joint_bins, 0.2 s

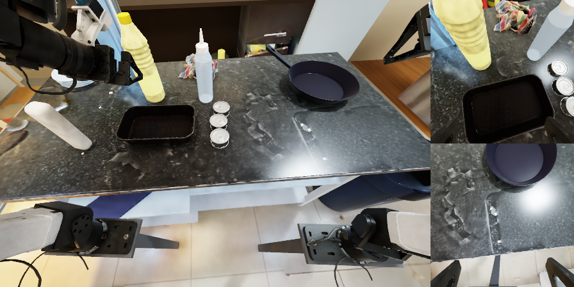R joints -13 78 98 -84 -7 -12, 279 -356 305, 47 1 -88, 0 -100 -1, 95. L joints -9 68 64 -42 3 0, 334 248 234, 68 -16 -72, -19 -98 4, 95. Camera -21 2 459, 56 3 -83, 3 -100 -1

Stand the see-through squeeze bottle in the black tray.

128 128 128 128 128 128 255 118 130 107 169 127 126 255
